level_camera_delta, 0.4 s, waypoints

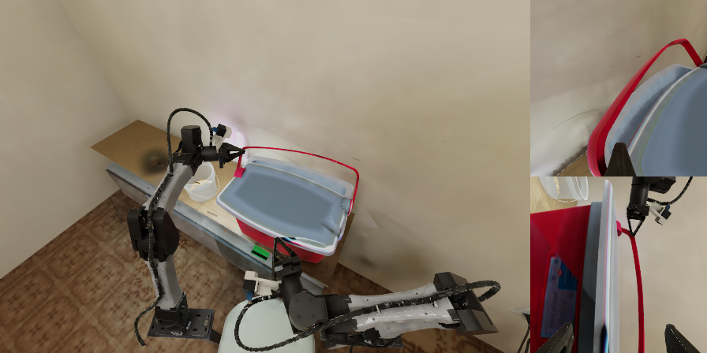R 19 566 241, -29 1 96, 4 -100 3, 75. L -100 522 597, 96 15 24, 24 -2 -97, 0. Camera 871, -2 74 67, 100 2 0

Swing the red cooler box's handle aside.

R504520500503505493499 L508512518501499500500
